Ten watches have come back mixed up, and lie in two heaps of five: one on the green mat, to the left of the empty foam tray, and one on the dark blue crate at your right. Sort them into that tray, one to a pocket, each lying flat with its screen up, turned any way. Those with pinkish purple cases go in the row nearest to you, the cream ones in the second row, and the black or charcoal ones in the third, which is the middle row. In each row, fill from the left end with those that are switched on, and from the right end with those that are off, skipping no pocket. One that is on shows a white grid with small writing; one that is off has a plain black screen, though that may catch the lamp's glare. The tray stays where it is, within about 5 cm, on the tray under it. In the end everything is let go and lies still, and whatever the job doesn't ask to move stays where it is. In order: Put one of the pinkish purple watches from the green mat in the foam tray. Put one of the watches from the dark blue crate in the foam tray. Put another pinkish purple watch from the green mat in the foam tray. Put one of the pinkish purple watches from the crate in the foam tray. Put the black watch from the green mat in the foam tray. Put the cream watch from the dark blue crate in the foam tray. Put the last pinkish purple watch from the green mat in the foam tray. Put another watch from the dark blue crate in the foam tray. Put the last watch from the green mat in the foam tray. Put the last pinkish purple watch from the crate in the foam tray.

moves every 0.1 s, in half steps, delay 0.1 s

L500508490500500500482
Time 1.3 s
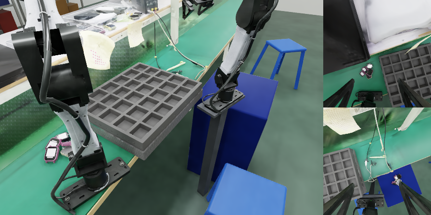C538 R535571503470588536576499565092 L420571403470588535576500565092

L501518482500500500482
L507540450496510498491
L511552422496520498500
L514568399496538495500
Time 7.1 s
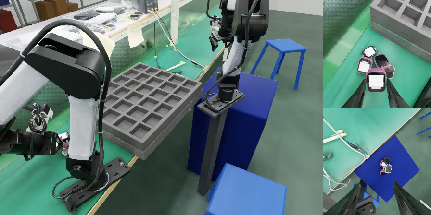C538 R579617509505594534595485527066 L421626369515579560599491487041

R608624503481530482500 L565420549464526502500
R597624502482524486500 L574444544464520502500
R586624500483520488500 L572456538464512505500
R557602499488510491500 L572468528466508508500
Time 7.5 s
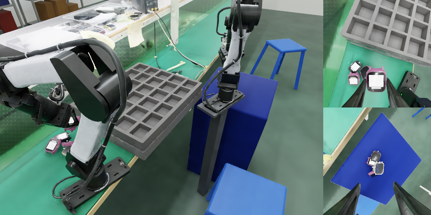C538 R594636511516595526597480514066 L433617378526586545594489467041

R533582497491504494500 L571472524470504510500
R516550498495500496500 L569478515474502515500
R512530499 L570480512479500519500
R508516497 L568482506486498521500
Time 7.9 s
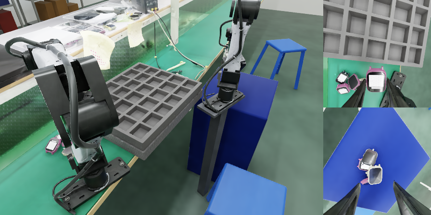C538 R599649512519596522597478511066 L450614383529592527588486454041

R508508497 L565482506491496522500
R508504497 L564484504497494522500
R508504497 L565488503501494522500
R506504498 L566490497506492521500
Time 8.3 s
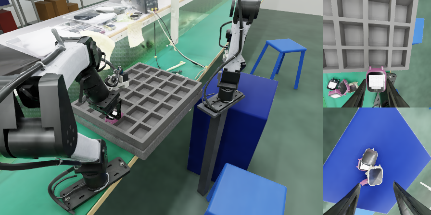C538 R599650512519596522597478511066 L467614382524596516582489444041

R506504498 L568494493509490518500
R506502498 L567500489509486516500
R503502498 L565508486511484514500
L532524496508480511500
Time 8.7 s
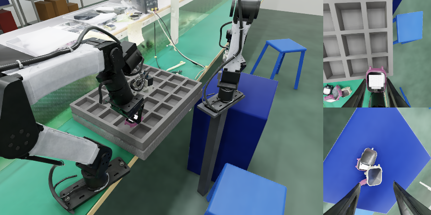C538 R600650511520596521597477511066 L483615378520597516577494437041

L502536506507478510500
L484530512507480510500
L485520514507488510500
L488508514508492507500
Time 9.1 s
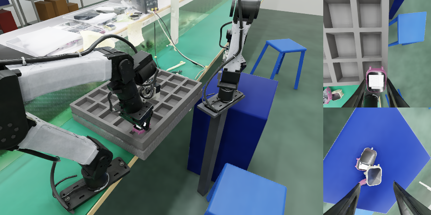C538 R600650511520596521597477511066 L487620376517597517581496442041

L487502513508494507500
L487500513508496507500
L487498513508496507500
L487498513508498507500
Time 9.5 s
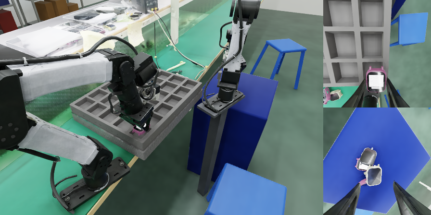C538 R600650511520596521597477511066 L487621376517597517582496443041

L487498513508498507500
L490498510506498505500
L493498508505498504500
L496498505
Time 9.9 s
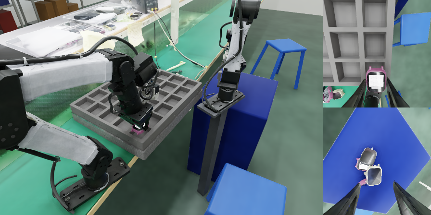C538 R600650511520596521597477511066 L485621377514597519583499444041

L498498504
hold
hold
hold
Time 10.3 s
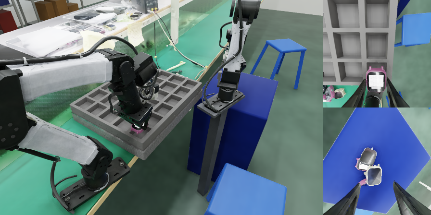C538 R600650511520596521597477511066 L485621378513597521583500444041

R500510500504502512500 L503504500
R500520497505504524500 L501508502
R498532497507506532500 L500514500
R490538500508504537500 L500518500
R485532504507500530500 L500518500
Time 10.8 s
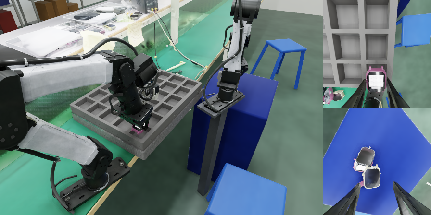C538 R602655510511597523599487505066 L486622378514597522583500444041

R484522505507498520500 L499516498
R485512507506496511500 L499514498
R488506504503496508500 L499510498
R491504502502498506500 L499506498
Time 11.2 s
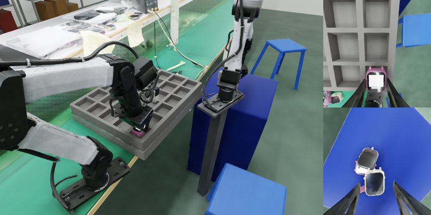C538 R601658511505597524600493505066 L486624378514597522583500444041

R492500503 L499504498
R494500502 L499504498
R494500502 L499504498
R495500504 L499504498
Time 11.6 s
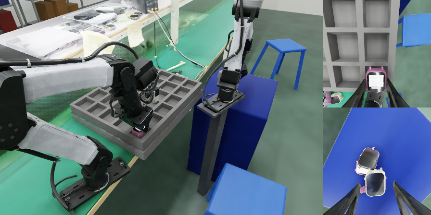C538 R601658511505597525600494505066 L485624378514597521583500444041

R497500502
hold
hold
hold
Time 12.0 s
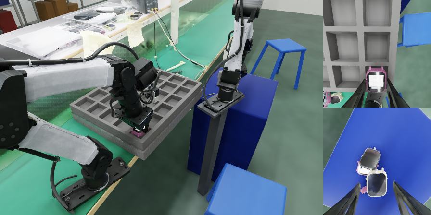C538 R600658511503597525600495506066 L485624378514597521583500444041

hold
R501498502500500500468 L502500499500502500524
R501498502500500500468 L500500500500502500524
R501498502500500500485 L500500500500500500513
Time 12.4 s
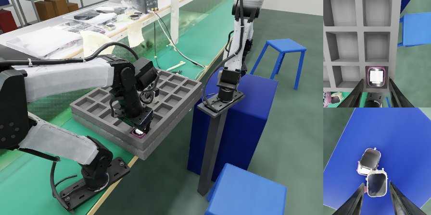C538 R600658511503597525600496506045 L485624378514597521583501444057

R501498502500500500494
R501498502500500500494
R501498502500500500494
R501498502500500500504 L493488500
L487478503
